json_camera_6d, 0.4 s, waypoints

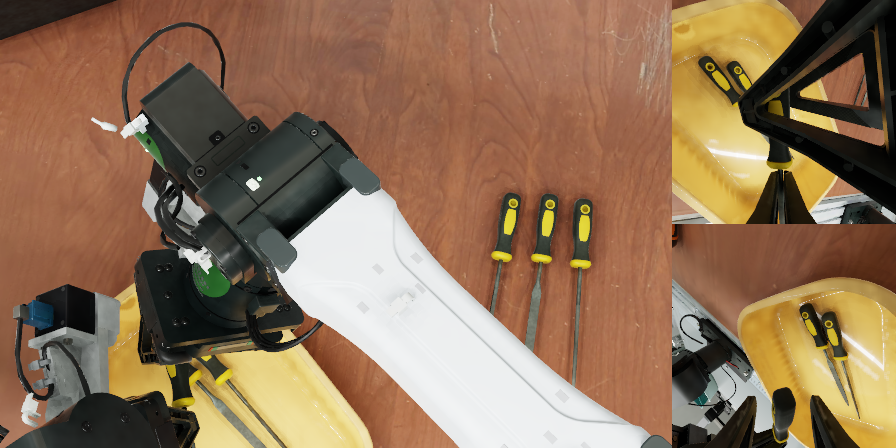R -114 88 648, -48 52 71, 81 -6 58, 41. L -109 142 627, 42 -9 90, 85 -30 -43, 5. Camera 756, 0 -28 -96
{"right": {"position": [-0.114, 0.088, 0.648], "rotation": [-0.345, -0.855, 0.388, 0.810, -0.062, 0.584], "gripper": 0.041}, "left": {"position": [-0.109, 0.142, 0.627], "rotation": [-0.312, -0.949, 0.053, 0.851, -0.304, -0.428], "gripper": 0.005}}

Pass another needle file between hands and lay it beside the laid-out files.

{"right": {"position": [-0.114, 0.086, 0.645], "rotation": [-0.338, -0.863, 0.376, 0.809, -0.063, 0.584], "gripper": 0.043}, "left": {"position": [-0.109, 0.142, 0.627], "rotation": [-0.312, -0.949, 0.053, 0.851, -0.304, -0.428], "gripper": 0.000}}
